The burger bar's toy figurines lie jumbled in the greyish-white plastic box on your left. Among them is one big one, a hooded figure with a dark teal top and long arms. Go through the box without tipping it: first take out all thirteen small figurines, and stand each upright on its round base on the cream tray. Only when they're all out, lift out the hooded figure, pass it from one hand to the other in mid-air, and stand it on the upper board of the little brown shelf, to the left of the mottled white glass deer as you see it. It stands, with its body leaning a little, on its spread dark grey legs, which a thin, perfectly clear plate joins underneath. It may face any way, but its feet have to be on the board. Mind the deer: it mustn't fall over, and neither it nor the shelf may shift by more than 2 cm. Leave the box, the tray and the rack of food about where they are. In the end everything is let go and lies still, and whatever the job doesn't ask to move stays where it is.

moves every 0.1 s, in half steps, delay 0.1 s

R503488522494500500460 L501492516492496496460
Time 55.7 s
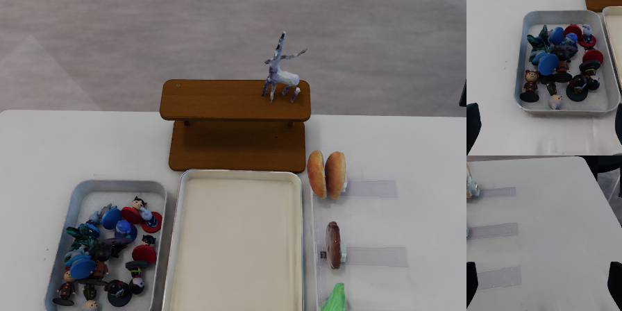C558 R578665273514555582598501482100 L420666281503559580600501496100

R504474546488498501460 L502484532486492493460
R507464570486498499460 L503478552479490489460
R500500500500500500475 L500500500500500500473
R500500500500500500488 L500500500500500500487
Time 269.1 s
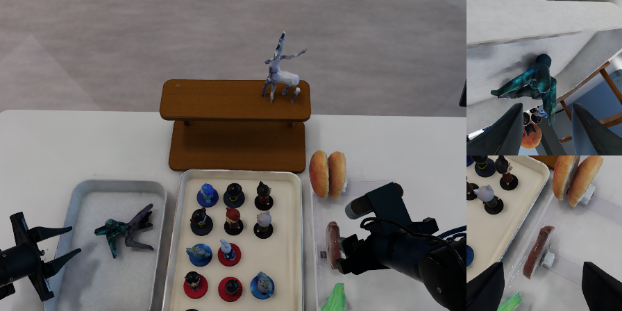C558 R541671319476582551592502540058 L417695329558558558465454581035

R511496511500506500500
R508494510
R506492508
R504492506
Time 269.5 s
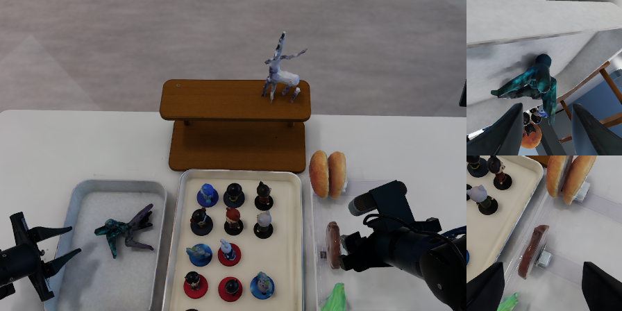C558 R542671320477583551593502537058 L417695329558558558465454581035

R504492508
R504494506
R504496502
hold
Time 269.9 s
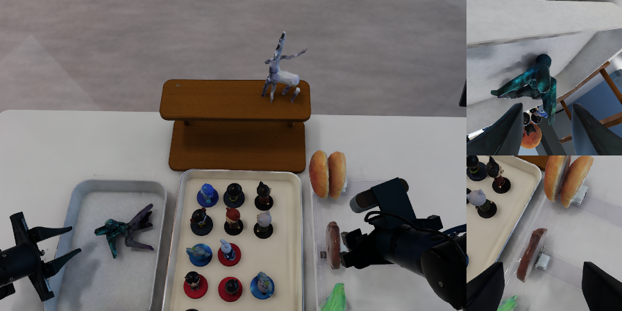C558 R542670321477582552593502537058 L417695329558558558465454581035

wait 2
L506506506494498494500
L515514511485494487500
L523522519477490479500
L523526527473488477500
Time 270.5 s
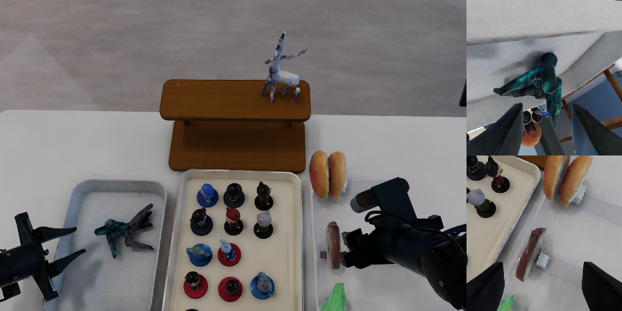C558 R542670321478583552593502537058 L419696329560558555462460583035

L522528533475488481500
L522528533481490487500
L520524531490492495500
L515522529496494500500
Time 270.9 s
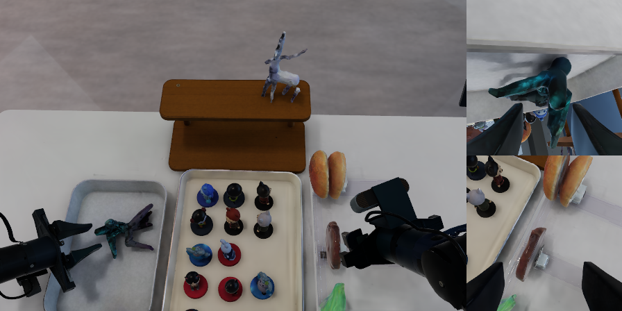C558 R542670321478583552593502537058 L425701333565557550454477586035

L507514524
L503510518
L499504512
L496502508
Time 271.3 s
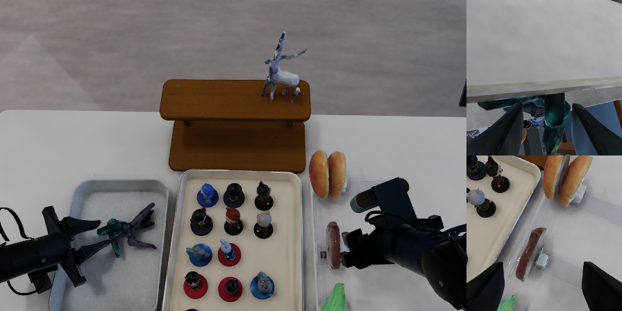C558 R542670321478583552593502537058 L427704335564558551452479585035

L494502508502500502465
L494500506502500504465
L494500506502500504480
L494500506502502504489
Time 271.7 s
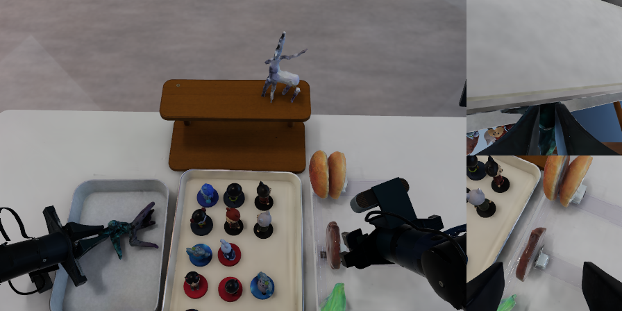C558 R542670321478583552593502537059 L427704335564558551451480585012

L494500506502502504489
L496500504502500502489
R488496503502504510500 L496494498
R476494503505508518500 L494488494
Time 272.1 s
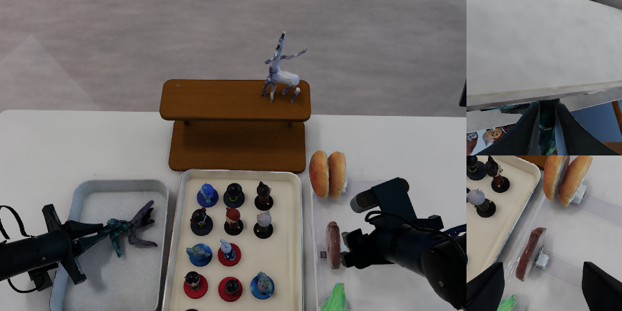C558 R542670321478583552593502537059 L427704336564558551452478585012

R460490504508514532500 L488474491
R446488505508518540500 L485460487
R436486505508518546500 L479446483
R434484505506518548500 L479436481
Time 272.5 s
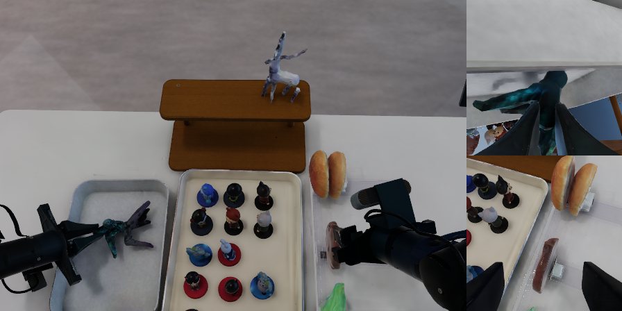C558 R538669322471577557595514529059 L425701335563559551452477585012

R434484505504518550478 L485434481502502502490
R434482503502518550478 L491436480504502506490
R434482503500518550489 L503448486509502514490
R436484505500518550500 L512458491513502519490
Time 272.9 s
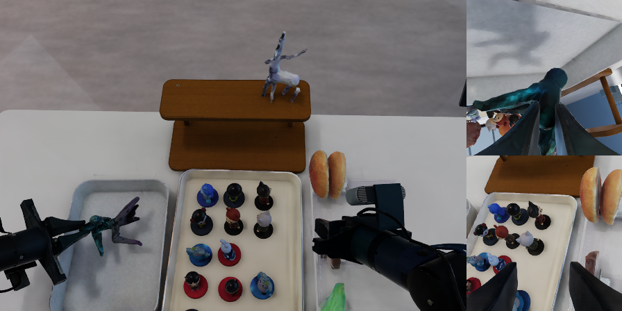C558 R528666322459567562591538520038 L422692333561560552453474584012

R436486505498518550500 L520468497515502525490
R436490505496518548500 L526476499515502529490
R436490505492518548500 L528478499517500529490
R436490505492518546500 L528478501519500529490
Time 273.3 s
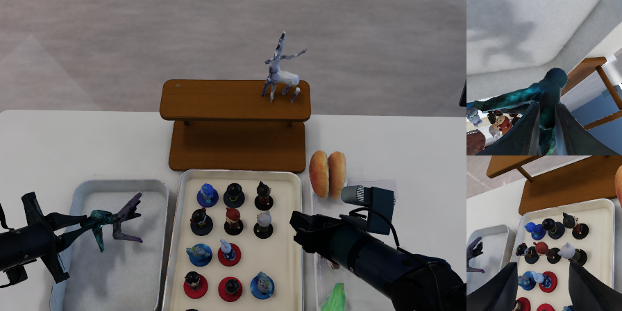C558 R518663323449555567579561511038 L425686333553563557460459582012

R436490505490516547500 L528474503521500529490
R436492505490516547500 L528472507521500529490
R438492505490516547500 L530470507523500529490
R440490505488518547500 L530468507525500527490
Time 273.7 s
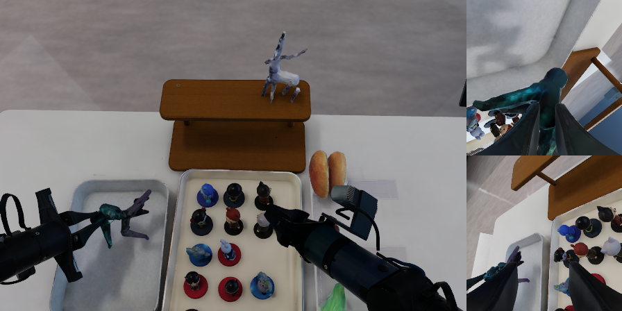C558 R507660324443544569561579501038 L431682333543565563471444578012

R440490505488518547500 L532466506527498525490
R440488505488518547500 L534464506527498525490
R438484507490518549500 L536460508529500525490
R438480507490518547500 L536458508529498525490
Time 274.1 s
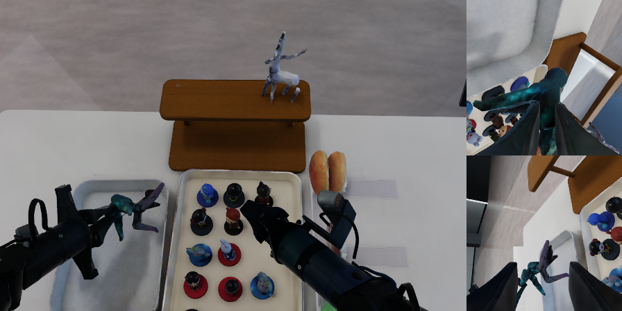C558 R498659324440534572539591489038 L438677334536561571482430569012

R440480507490518547500 L540454508531498524490
R442482507490518547500 L543450510531498522490
R442482507490518547500 L545448510531496522490
R442482507490518549500 L547442512533494520490
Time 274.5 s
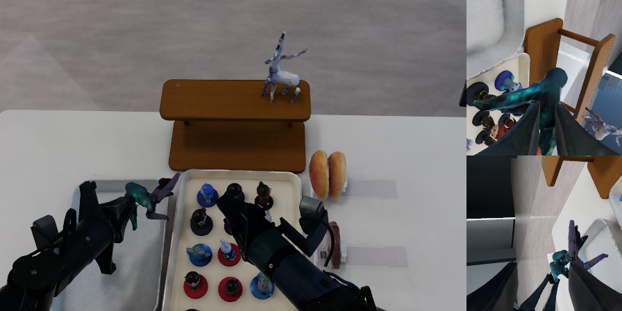C558 R487656325440523576514597481038 L447671335530553579495418557012

R450486506492516542500 L547438514533490520490
R458490506494514536500 L541442514529488517490
R468492506495512528500 L533452514525488515490
R480496505499510518500 L515470511514490509490
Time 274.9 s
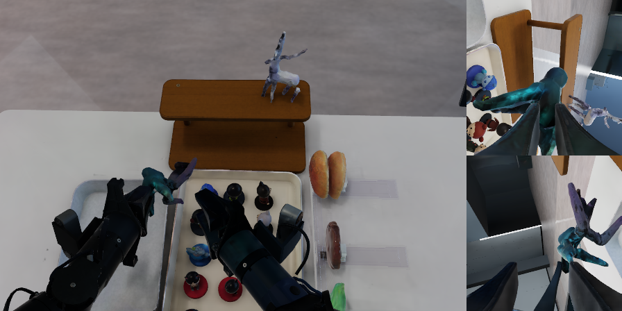C558 R479654327442514580490597476038 L457663336523543587502410544012

R490502506500508510500 L510472509512492507490
R494506508500506504500 L510474507512492507490
R494508508 L514474507512492507490
R494508508500504502500 L510476507512492505490
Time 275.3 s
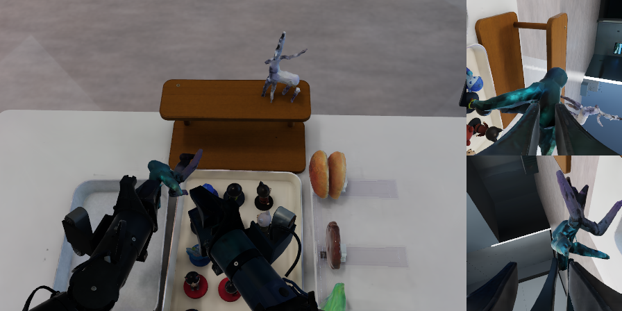C558 R477654328444511582484596476038 L460660337519539590505408538012

R496508508 L508478508510492505490
R498506508500506502500 L506478508508494504490
R500506510 L508478508508494504490
R501508512 L508478506510494505490
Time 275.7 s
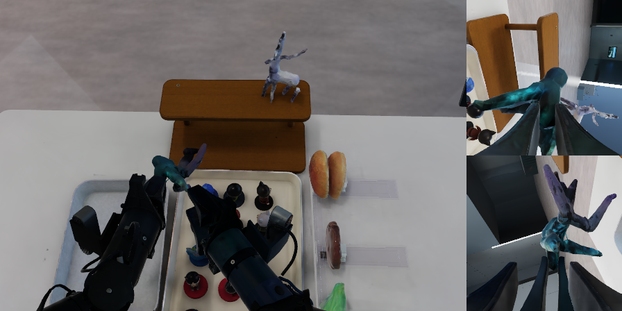C558 R476655329445512582483595475038 L462658337516536592507407535012

R500508510 L504482506508494504490
R500506506 L500486506506494502490
R502502504 L496488506506496502490
R502500504 L496490504
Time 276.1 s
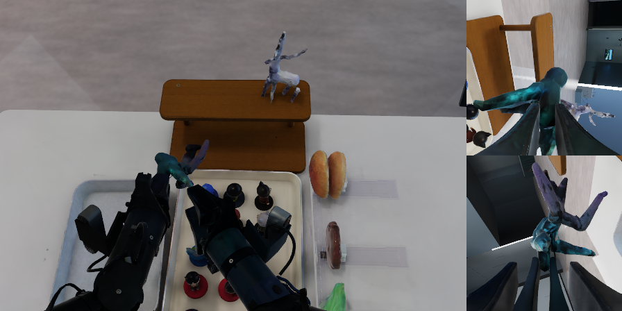C558 R476656329445512583482595474038 L464657338513534593508406533012

R502500504 L496490504
R502500504 L496490504
L498490502
L498492502
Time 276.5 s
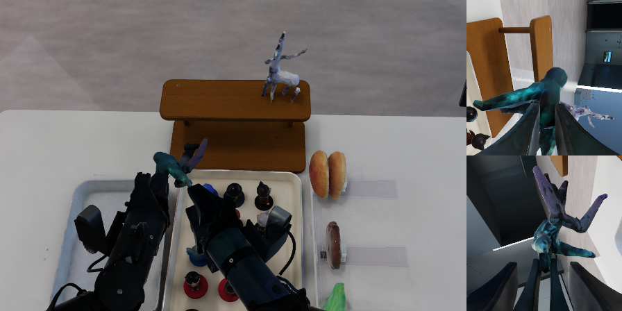C558 R476655330446511583482595475038 L463656338512533594507406532012

L500494502
hold
hold
hold
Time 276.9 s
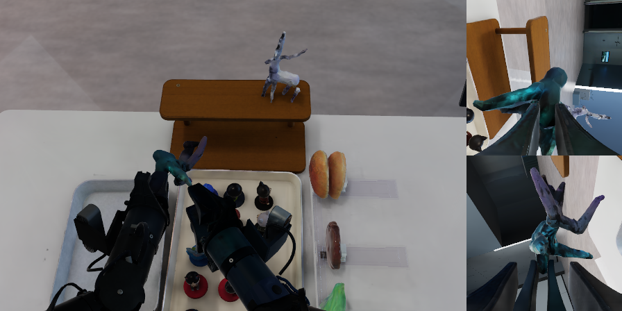C558 R476655330446511583482595476038 L463656338512532594508405531012

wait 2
R489500517500502498500
R480500531502504498500
R470502546
R467506552500504498500
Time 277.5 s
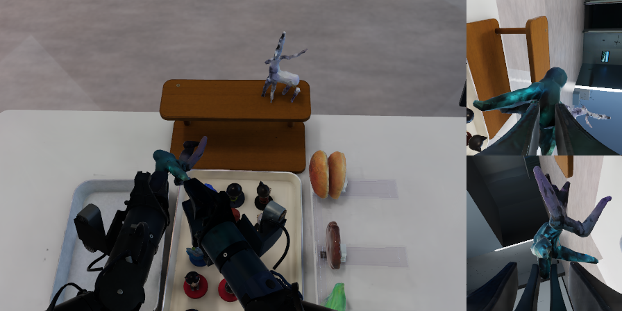C558 R474655333447510584482596478038 L463656338512532594508405531012

R470508546
R474508537
R483508523
R489508515
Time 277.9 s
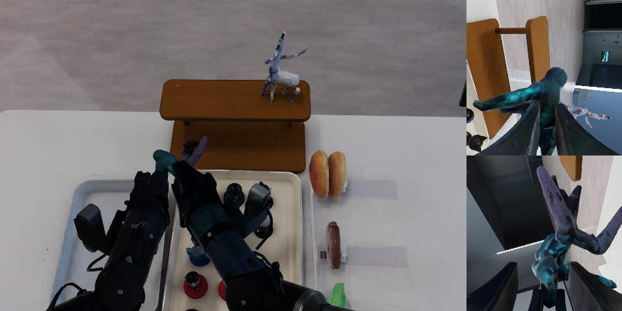C558 R470655341449509585482596479038 L463656338512532594508405531012

R492506506
R494504500
R496504498
R496504498
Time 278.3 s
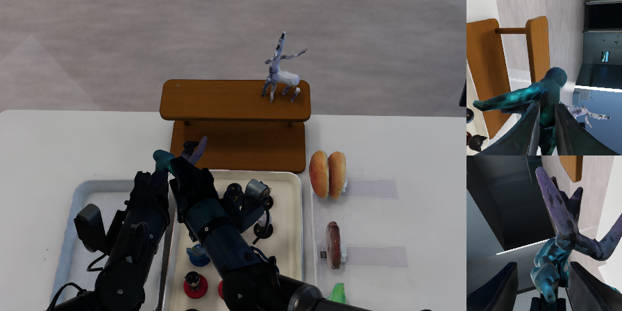C558 R469656342449509585482596479038 L463656338512532594508405531012

R496504498
R496504498
R498504498498498500462
R500504498498500500462
R500502500498500502477
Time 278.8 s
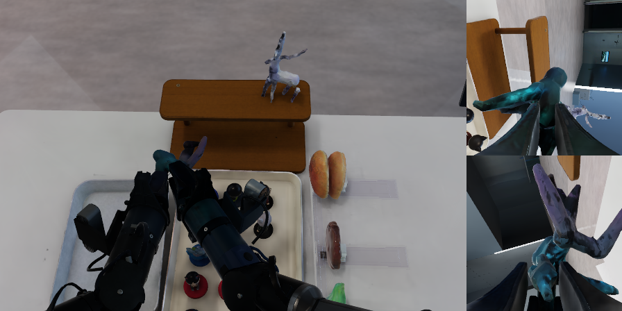C558 R468656342448510585483596478019 L463656338512532594508405531012

R500502500500500500484
R500502500500500500485
R500502500500500500485
L500500500500500500520
L500500500500500500520
L500500500500500500515
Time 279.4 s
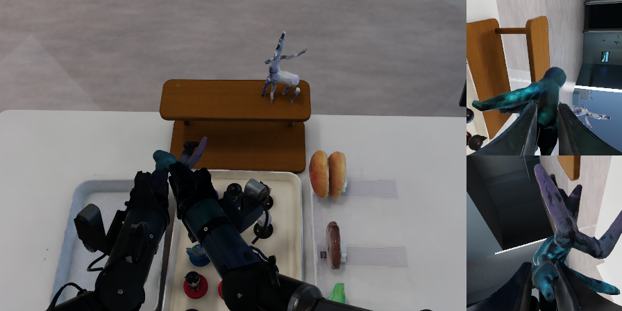C558 R468656342448510585483596478016 L464655338512532594508405531022

hold
R502494500
R502496500
R502496500
R502496502 L500500492
R502496504 L497498486
R502496508 L497496474
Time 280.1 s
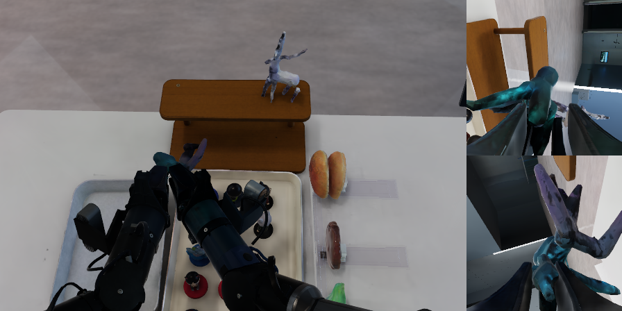C558 R468657342448511585483596477016 L464655338512531594508405531030

R501498512 L494494464
R503494520500502506490 L492494454
R503490530498504510490 L487494449
R506474548495512522490 L473500449494500500500
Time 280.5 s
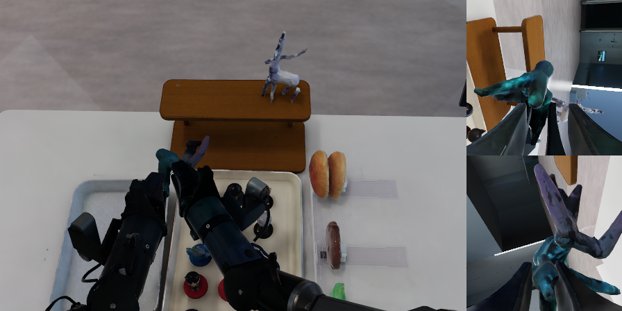C558 R469657344449511585481596477016 L463652333513530594507405529030

R509460562491516530490 L460504452
R513456569488520539490 L442514461
R518458573486522541490 L428520468496502502500
R518466575486520543490 L429524474
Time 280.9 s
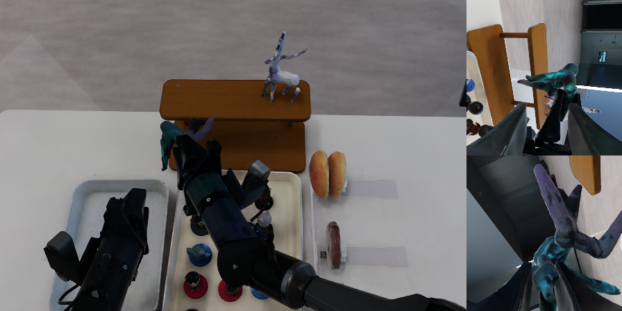C558 R471651354456506590464590477016 L455651326512531594507405530030

R516470575486520543490 L437524479
R516476575486518545490 L459522484
R514480575486516545490 L475518487496504500500
R514486575486516547490 L494514490
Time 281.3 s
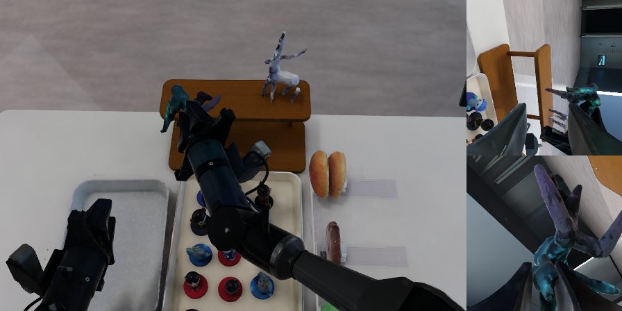C558 R474646367467502594441577478016 L444653323511530595507405530030

R514490575486514547490 L502512494
R514496571488512545490 L504512496
R511498564490510541490 L506512496
R507500552492508534490 L506512496
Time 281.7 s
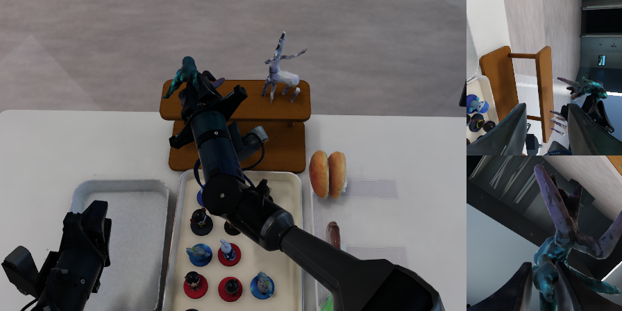C558 R477645380477501597422559481016 L443653323510530595508405530030

R502506538493504526490 L506512496
R497512526495502520490 L504510496
R497514520497500516490 L502506498
R497512516499500514490
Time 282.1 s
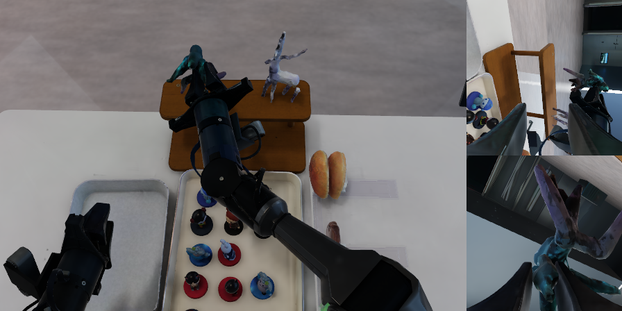C558 R479647387482501598414548483016 L444655322512532594508405531030

R497508514499500514490
R496500508500498510490
R496498504500498506490
R496502502
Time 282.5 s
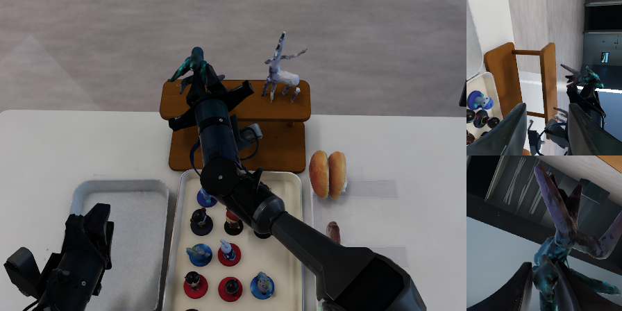C558 R479650389483502598411542484016 L444655322512532594508405531030

R496506502
R496504502
R498502502
hold
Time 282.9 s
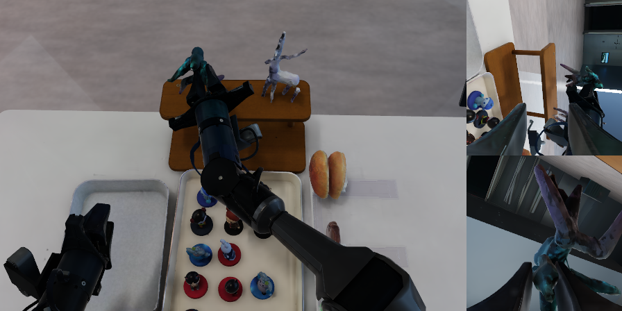C558 R479651389482501598410541484016 L444655322512532594508405531030

hold
R496500500
R496500498
R496500498
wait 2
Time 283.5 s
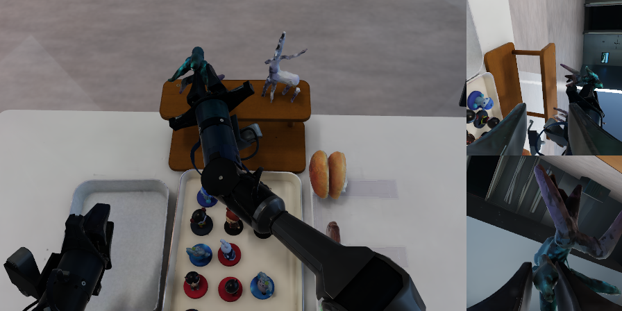C558 R479651389482501598410541483016 L444655322512532594508405531030

hold
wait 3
R508512502
R516524505502500498490
R516530505
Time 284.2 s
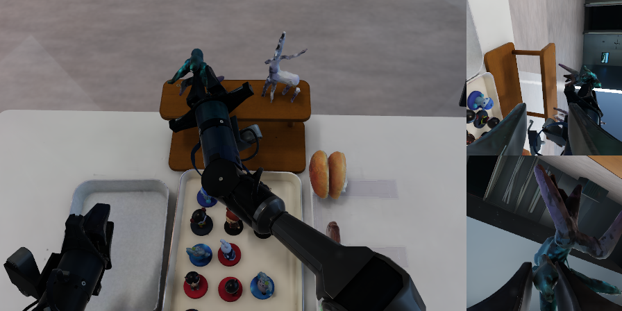C558 R479653389481502598411542482016 L444655322512532594508405531030

R514526505
R512512503
R510506503
R510502503504506500490
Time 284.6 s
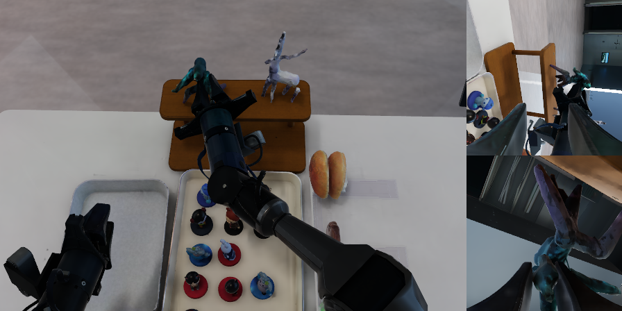C558 R480658389480502598411542481016 L444655322512532594508405531030

R512498503504506500490
R512496503504506500490
R510496503
R510496503
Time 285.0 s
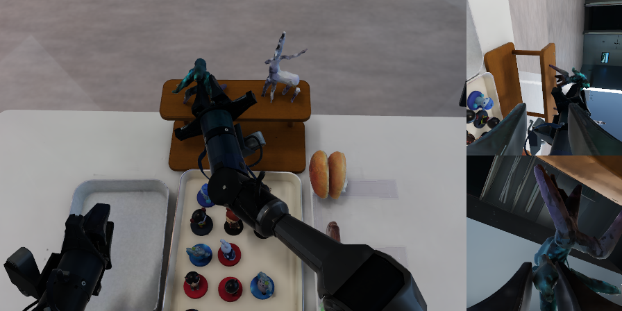C558 R480658389480502598412543481016 L444655322512532594508405531030

R510496503
R508496504502504500522
R506496502500502500522
R504498502500502500517
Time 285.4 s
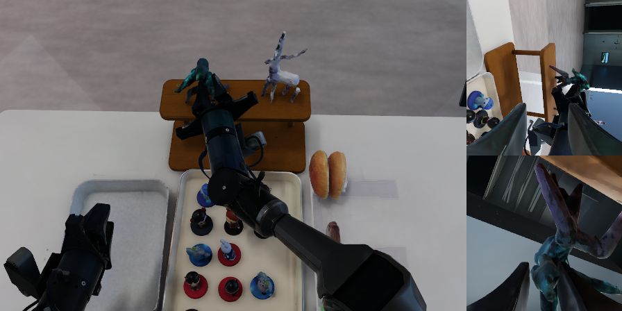C558 R481658390482501598411543483027 L444655322512532594508405531030

hold
hold
hold
hold
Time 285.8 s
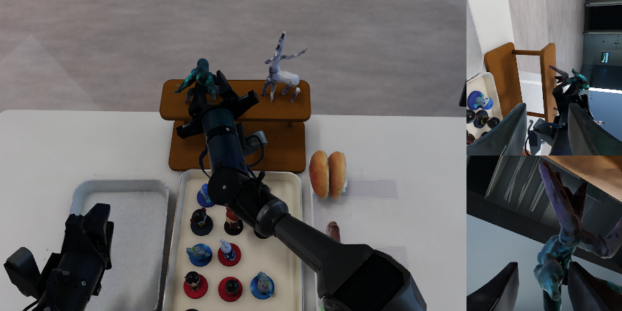C558 R481657390482500598411543484037 L444655322512532594508405531030

R502502490
R503502480
R504502464
R506498452
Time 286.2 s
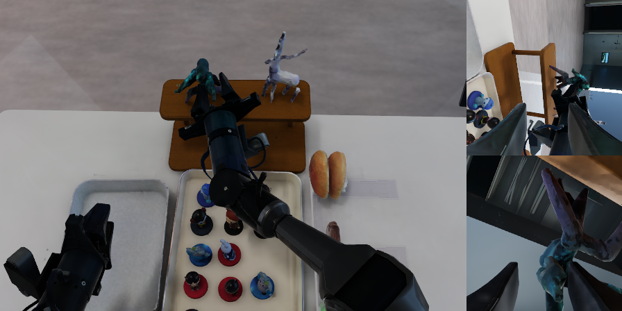C558 R483658389483501599411543484037 L444655322512532594508405531030

R503496436
R499496430
R495496446
R496498454
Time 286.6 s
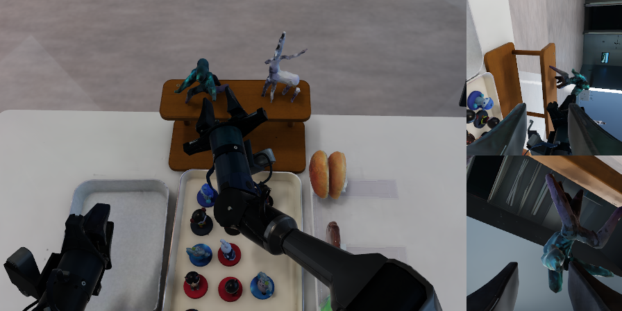C558 R485658380484501599411543485037 L444655322512532594508405531030

R498498458
R500498458
R496498462
R496498466
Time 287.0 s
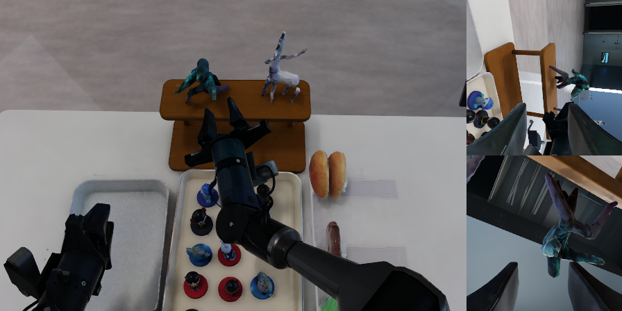C558 R486658375484501599411543485037 L444655322512532594508405531030

R495498472
R495498474
R495498476
R495498474
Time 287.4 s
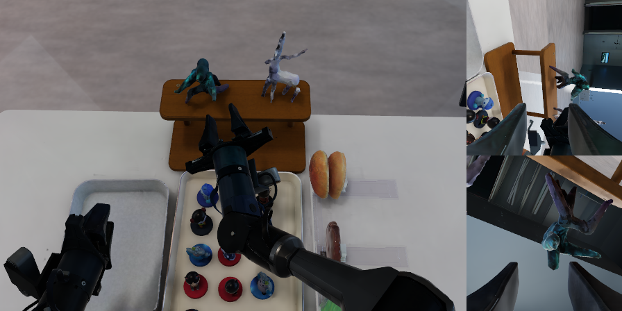C558 R487658371484501599411543485037 L444655322512532594508405531030

R493500474
R493498480
R491498486
R492498490
